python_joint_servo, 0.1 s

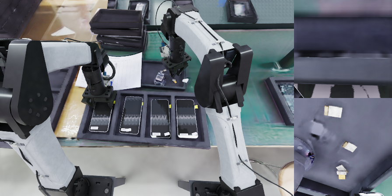R joints 18 148 142 -91 4 -11, 444 -94 55, -11 -10 -99, 50 -87 4, 25. L joints -3 117 77 -67 -1 -3, 296 214 20, -29 3 -96, -1 -100 -2, 76. Camera 50 2 551, 48 4 -88, 4 -100 -3
right.servo_j([0.321, 2.592, 2.473, -1.583, 0.063, -0.192])
right.gripper.move(0.025)
left.servo_j([-0.055, 2.036, 1.340, -1.163, -0.010, -0.054])
left.gripper.move(0.076)

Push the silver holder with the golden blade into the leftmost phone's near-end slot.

right.servo_j([0.328, 2.623, 2.487, -1.582, 0.069, -0.210])
right.gripper.move(0.024)
left.gripper.move(0.060)
